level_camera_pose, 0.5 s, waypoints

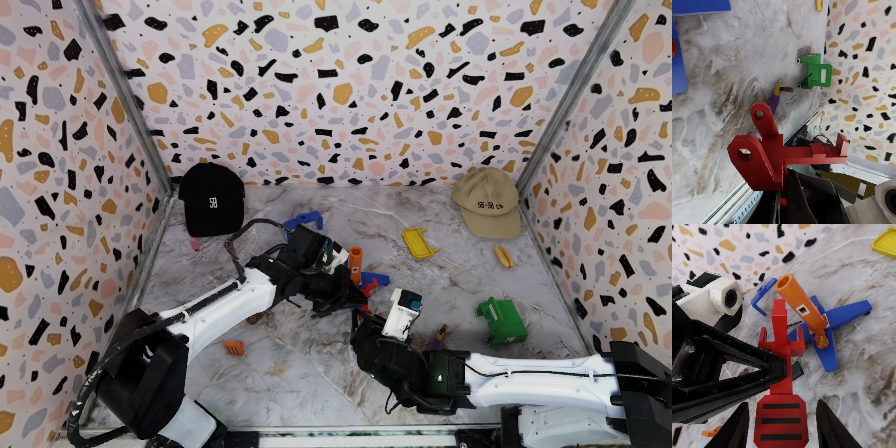R 80 696 347, -30 41 86, 82 58 1, 47. L 70 692 384, 82 57 1, 57 -82 1, 5. Camera 867, 2 76 65, 100 -3 0
R520674337470541586582558501047 L517673346582557501557418501005

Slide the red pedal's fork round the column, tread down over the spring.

R520674337470541586582558501019 L517673346582557501557418500000
